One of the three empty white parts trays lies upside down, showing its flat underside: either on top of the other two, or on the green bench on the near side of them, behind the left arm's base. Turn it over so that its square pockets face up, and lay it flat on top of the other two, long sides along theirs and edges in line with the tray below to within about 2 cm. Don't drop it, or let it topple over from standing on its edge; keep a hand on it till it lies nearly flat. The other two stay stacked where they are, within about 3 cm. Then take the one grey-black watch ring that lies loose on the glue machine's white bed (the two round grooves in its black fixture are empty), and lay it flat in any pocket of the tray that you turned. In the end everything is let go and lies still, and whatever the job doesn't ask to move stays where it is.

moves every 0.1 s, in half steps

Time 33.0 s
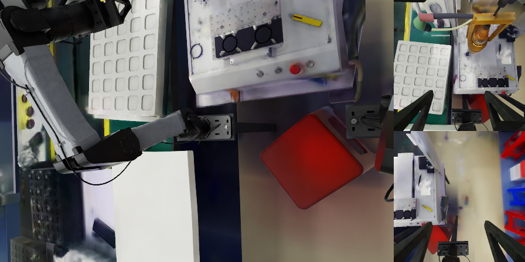C557 R525606326500587549600499503092 L377605320497587549600502503092

R467510506501492502480 L472496478506486501500
R434520514501486502480 L446492457512472504500
R386536512501476504490 L413482424517452507500
R360544503502474506500 L395472403522438511500
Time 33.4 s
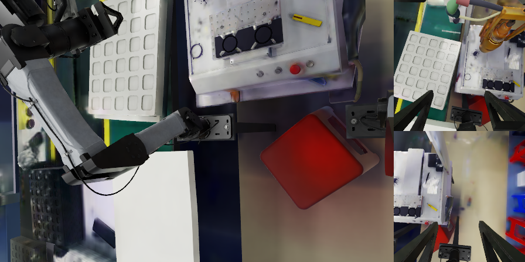C557 R511611329492587548599500516072 L366606312486585551598503522092

R352546484500474507500 L386474399516428509500
R352542470503476508500 L384482408508426504500
R357540453504478509500 L388490410500424497500
R363542440502478510500 L393490407498424494500
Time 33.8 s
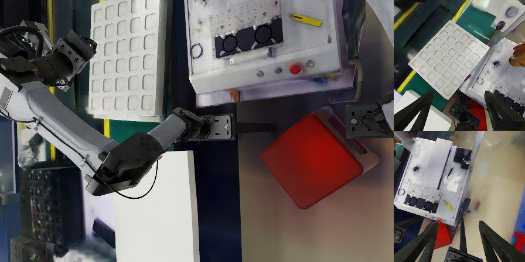C557 R483620324478587545593504537072 L347605296466584542579502561092

R372542426501480509500 L400484396498422494500
R377544415501480509500 L408474389500422497500
R388544403501480512500 L421472377500422497500
R398544393501480512500 L430472373499422498500
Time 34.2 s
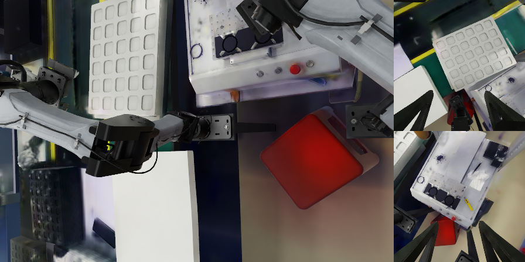C557 R460629309466586539583508555072 L332605276457588522544499590092

R413542383499480513500 L448476385500432500500
R422542374499480513500 L462476400500442503500
R437544368499480513500 L481476438501464504500
R448544363498480514500 L489476471500482507500
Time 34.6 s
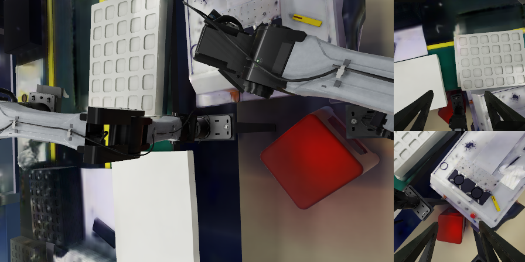C557 R444639286455584529570513570072 L327604262456589509517499598092

R465544359495480513500 L495478489500492507500
R477544355495480513500 L497478492500496507500
R493544354493480515500 L497478492500496507500
R505544355490480514500 L495480493500496507500
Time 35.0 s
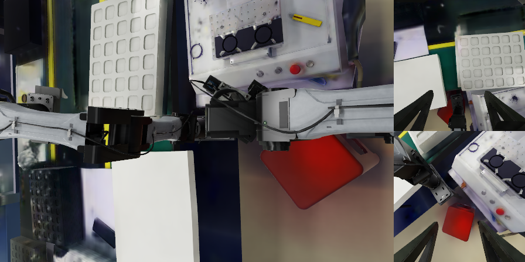C557 R439648258446582516554520582072 L326603262454589508516499599092

R505540355488484518500 L497484495499498506500
R498534355484486523500 L498492497
R471524361479498529500 L499496498
R448522370475508530500
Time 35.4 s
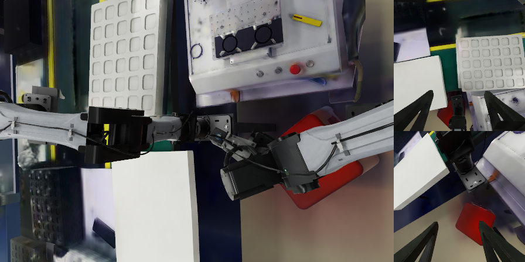C557 R435652230432573499537536586072 L326602261453588508515500599092

R420522385473520531500
R404518398470528533500
R392514405464534535500
R381500400455536541500
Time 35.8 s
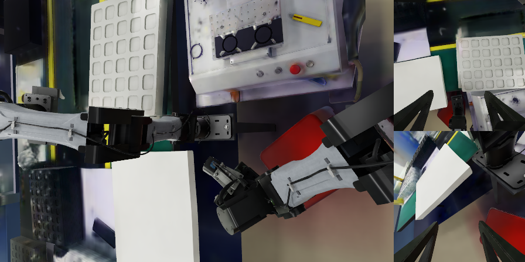C557 R418658210418557493534558574072 L326602261453588507515500599092

R388504396446536545500
R402520395442536543500
R429544406439534538500
R446556413436532538500
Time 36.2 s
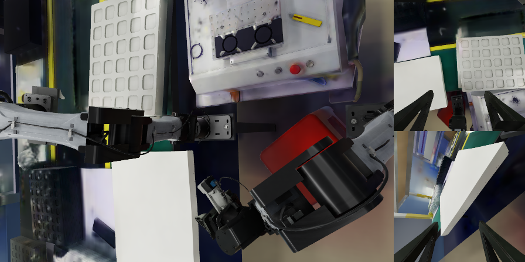C557 R402663191405530491523586545072 L326602261453588507515500599092

R469570431432530535500
R484582443430526532500
R465578464443522523500
R438568478456516514500
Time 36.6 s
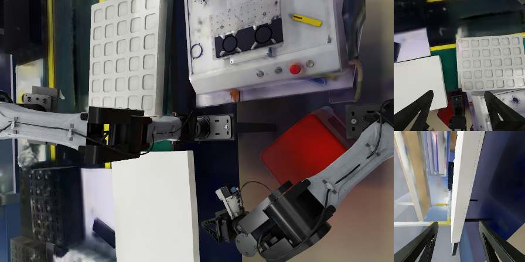C557 R397677180401511494510599512072 L326602261453588507515500599092

R424530490471512511500
R422506496481508508500
R446496503491504504500
R473498500
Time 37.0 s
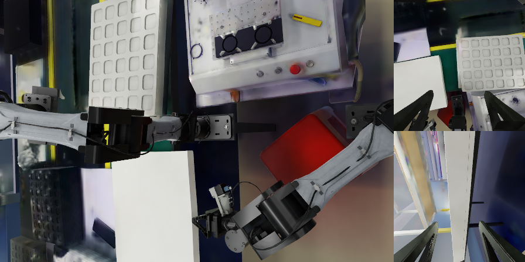C557 R386679180400507499507600502072 L326602261453588507515500599092

R491504494
R494506492
R496504491
R497504492
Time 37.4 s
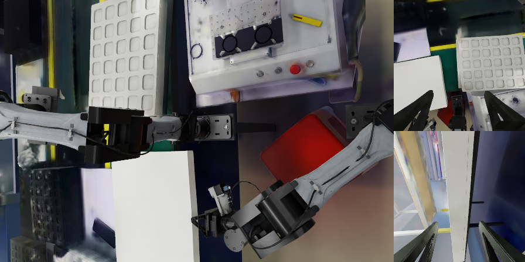C557 R386680180400507498507600502072 L326602261453588507515500599092

R498502494
hold
hold
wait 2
R490500502500500503500
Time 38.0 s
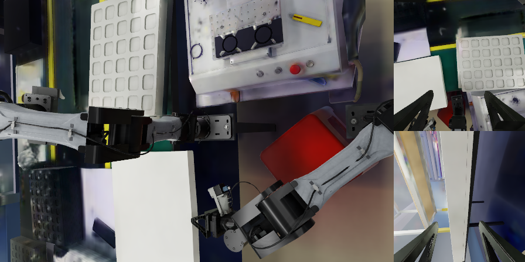C557 R385680179400507497507600501072 L326602261453588507515500599092

R478500503
R469500505501500504500
R467498509501500504500
R471500511502500506500
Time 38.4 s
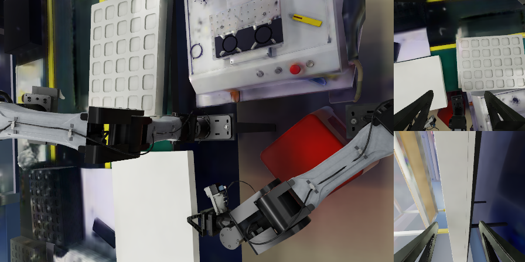C557 R381680180400505497505600499072 L326602261453588507515500599092

R477500506
R485500503
R487496502
R483494504505498504500
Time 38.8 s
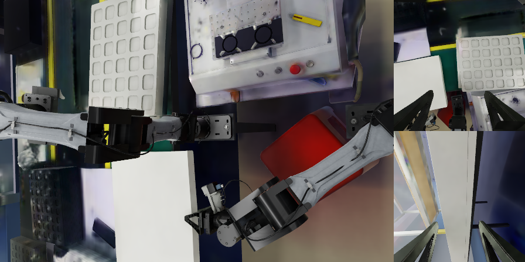C557 R378680180400503497503600499072 L326602261453588507515500599092

R480498507505498504500
R483502507
R489500505
R497498502
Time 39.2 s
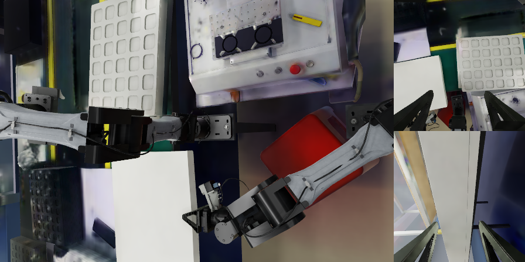C557 R376681180400502496502600499072 L326602261453588507515500599092

R498496501504500502460
R500498503504500502460
R497498502504500502469
R500502503504500499483
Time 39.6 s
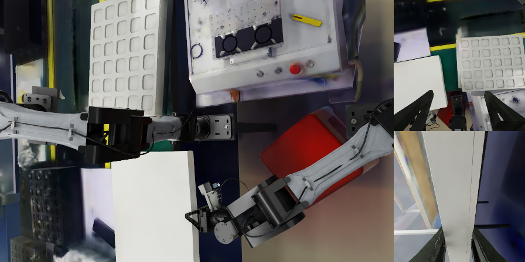C557 R376680180400502496502600499037 L326602261453588507515500599092

R500502503504500499483
R500502503503500500483
hold
hold
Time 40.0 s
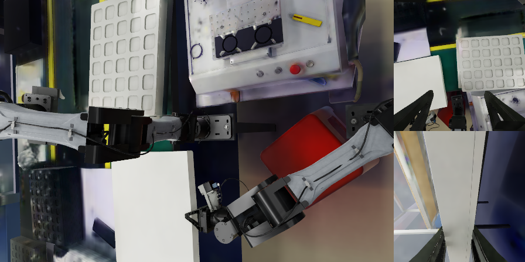C557 R376680180400501496501600500037 L326602261453588507515500599092

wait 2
R500484503
R500468503
R498430497502500506490
R497394492500500514490
R495350489517500520490
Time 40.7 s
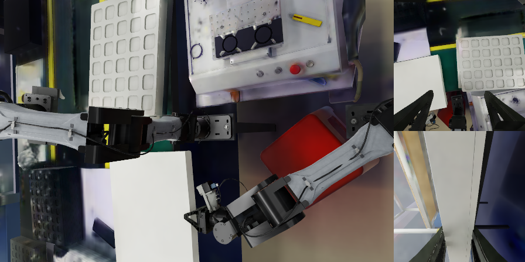C557 R376678180400501495501600504037 L326602261453588507515500599092

R494314485530500528490
R495286486546502527490
R499276488556504524490
R504276492562504522490
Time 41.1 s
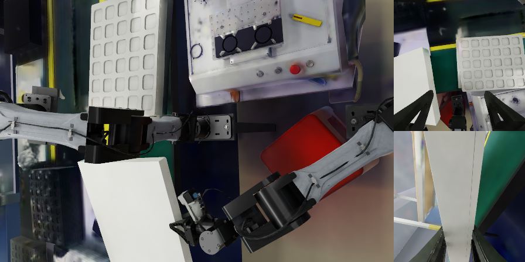C557 R374659178400498495496594533037 L326602261453588507515500599092

R510282493562506522490
R513298494565506520490
R514306495565506520490
R511306495564506521490
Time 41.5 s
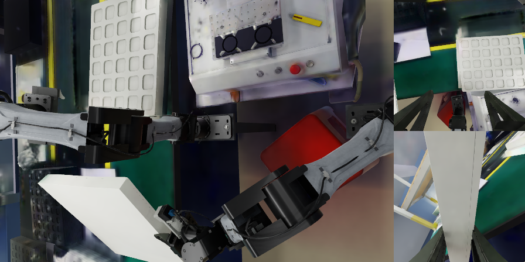C557 R373644178400500495497572569037 L326602261453588507515500599092

R511296492562506525490
R513300491563506527490
R518312490560506526490
R522326490562506525490
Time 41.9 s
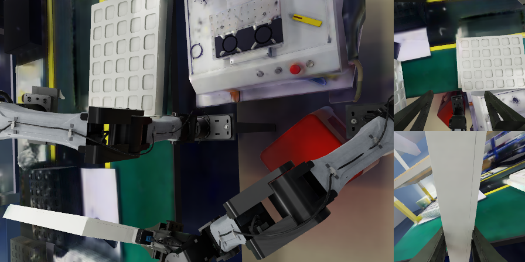C557 R372632177400499495495538592037 L326602261453588507515500599092

R524336488562506525490
R526348489560506526490
R528358490560506526490
R529374492560508524490
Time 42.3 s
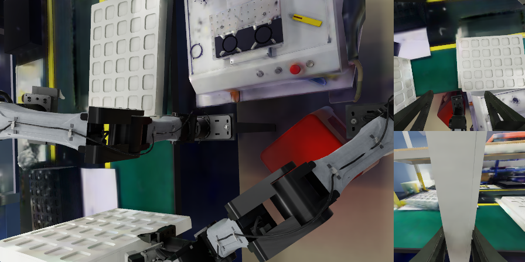C557 R372628174400499494494498600037 L326602261453588507515500599092

R527386493560508524490
R526402492560508524490
R523420491560508524490
R523446491560508524490
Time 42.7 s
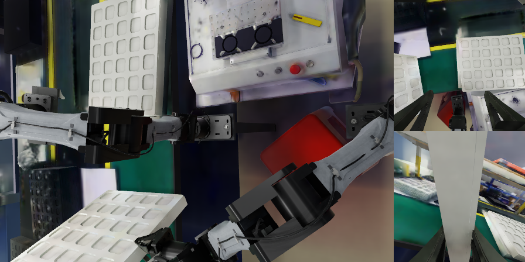C557 R373625173400494494497460592037 L326602261453588507515500599092

R522482490564510518490
R518528487570510512490
R517576486574512504490
R514604485579512501490
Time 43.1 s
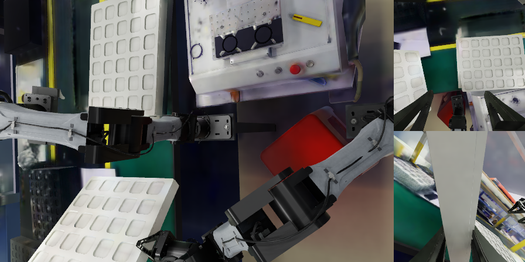C557 R373630172401489495504430571037 L326602261453588507515500599092

R515608487577512502490
R516602489576510503490
R516598489574510504490
R516602489572510506490
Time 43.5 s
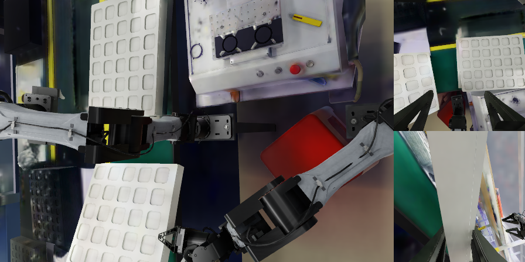C557 R374652172401490495507407536037 L326602261453588507515500599092

R516608489572510506490
R515588490563506495490
R509558489550504487490
R506516488523504491490
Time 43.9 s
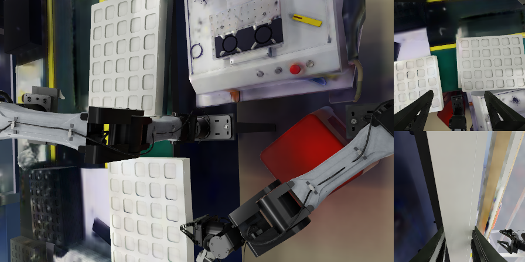C557 R376674172400501494499400497037 L326602261453588507515500599092

R505500487500502497490
R505508487491502501490
R505528487491502501490
R506534488493502500490
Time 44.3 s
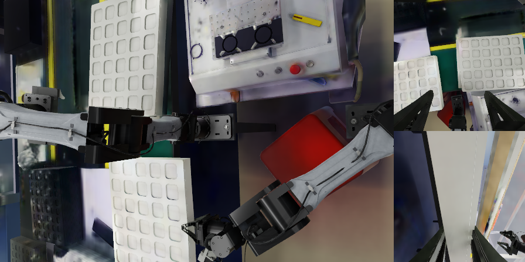C557 R375677172400501494500400497037 L326602261453588507515500599092

R509534489494502499490
R510524490
R510518493
R510512493
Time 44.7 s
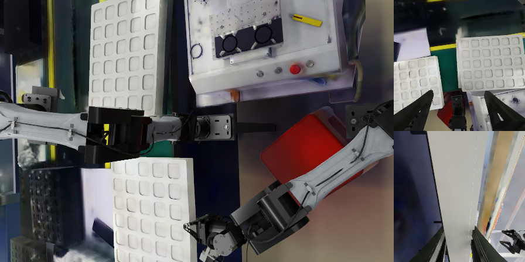C557 R375679172400500495500400498037 L326602261453588507515500599092

R510512493
R510512493
R510512493
R510510493
R508510494
R505508497
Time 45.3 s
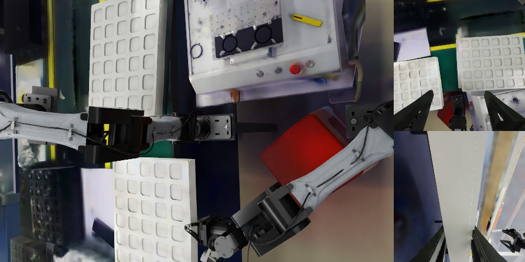C557 R376679171400500495500400499037 L326602261453588507515500599092

R502508499
R502508499
R503508500
R501508502
R501508502
R501506502
R501506502
R501506502
R501506502
R501506502
R503506500500500500539
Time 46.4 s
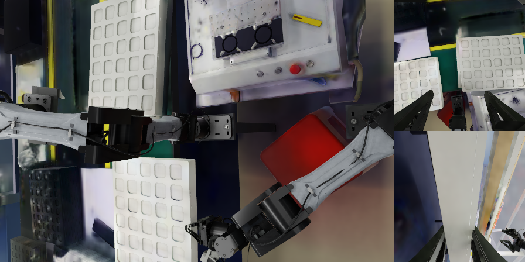C557 R376680171400501496499400498044 L326602261453588507515500599092

R503506500500500500539
R503494500497500502525
R499470498493500505500
R496468498493500505500
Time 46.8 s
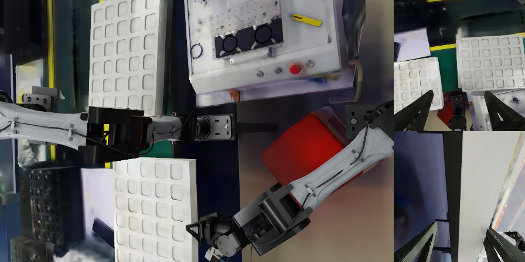C557 R377685171400504495496400496076 L326602261453588507515500599092

R496468498493500505500
R509468499493500505500 L480514475495498496460
R522470499493500505500 L461528452490494490460
R540470499495500503500 L439552416486492483471
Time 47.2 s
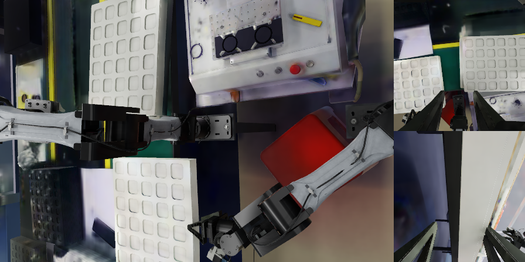C557 R380685172400503495497400496076 L323605256456590503510501600050

R551470496495500503500 L427566392482496481489
R567464495495502503500 L437574376482498478495
R575458496493502505500 L450582369483502475500
R596442501493502505500 L469588365486504473500
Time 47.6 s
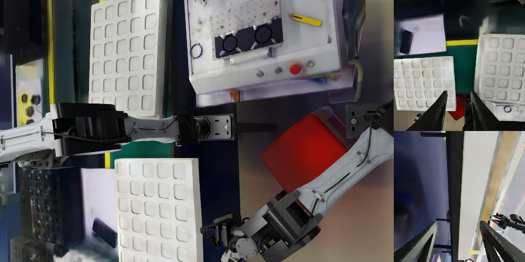C557 R393685172400504494496400494076 L312616234467594493502508600043

R610424504492504506500 L482592363490506472500
R598416504490506507500 L501596362495506472500
R582422501490506507500 L512600364498506472500
R543444506492506506500 L527602368500506473500
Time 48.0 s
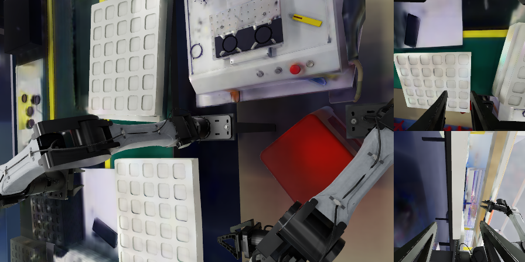C557 R411677171400504492497400494076 L311630210480597490498510600043

R514460510492508506500 L540604372503508473500
R496468508492506506500 L555606376506508474500
R492468503492506506500 L564608382509508474500
R491470501493504505500 L577608390513508476500
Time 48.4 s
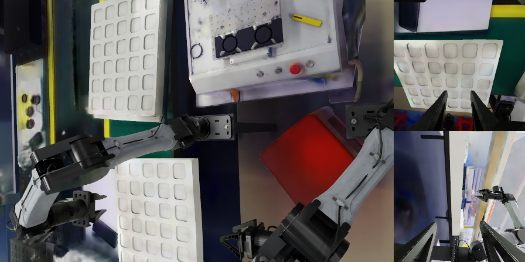C557 R412676172400503494497400495076 L319646188492599493496506600043

R493470500493502505500 L584608397514506478500
R492470499493502505500 L581596417515508482500
R494476499493502505500 L574584438512508486500
R496488501 L545556471509510491500
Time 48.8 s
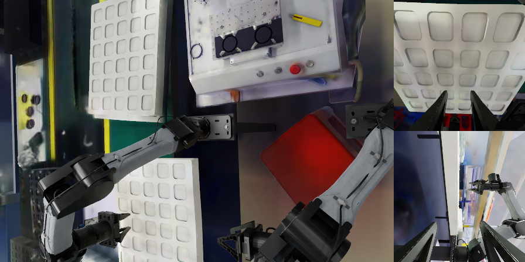C557 R412673172400501495499400497076 L331659173499600499494501600043

R496494501 L524534493507510493500
R496496498 L510522503505510497500
R496496498 L506520505505508497500
R498496497 L506518505505506497500
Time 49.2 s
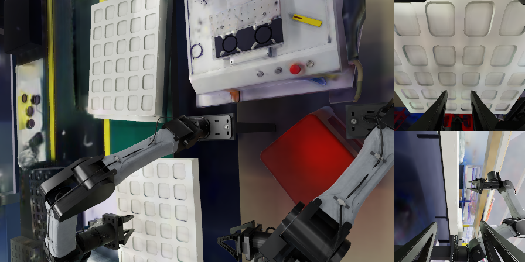C557 R412673172400501495499400497076 L332660172500600500497500600043

R498496497 L505518507505504497500
R498496497 L505516507505504497500
L503512505
L502506503
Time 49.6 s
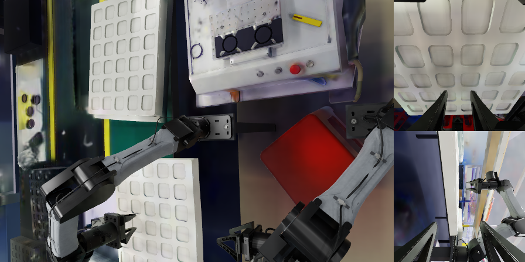C557 R411673172400501495500400498076 L333662173501600502499498600043

hold
hold
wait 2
L513524498
L523544498
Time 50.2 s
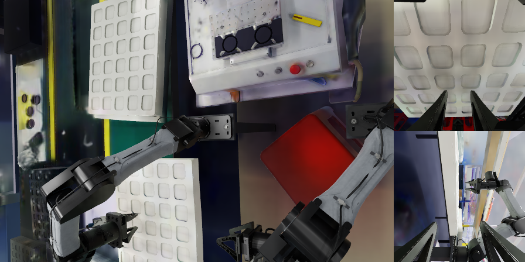C557 R411673172400500495500400498076 L333665173501600502499498600043

L529540499500498500500
L527530496
L520520493
L514510495
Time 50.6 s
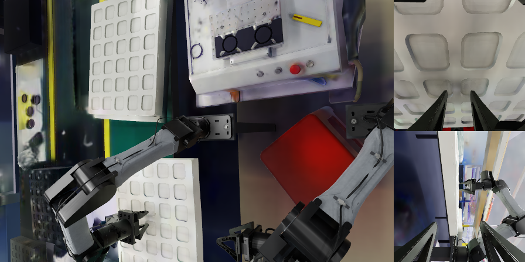C557 R411673172400500495500400498076 L337673173502600503499497600043

L509502496
L503496493
L503500493
L503504493
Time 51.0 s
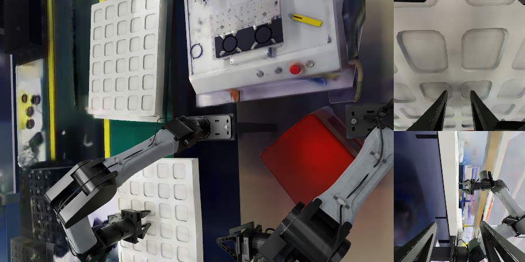C557 R411672172400500495500400498076 L338675173502600503499497600043

L504508495
L504504495
L504506495
L504510495
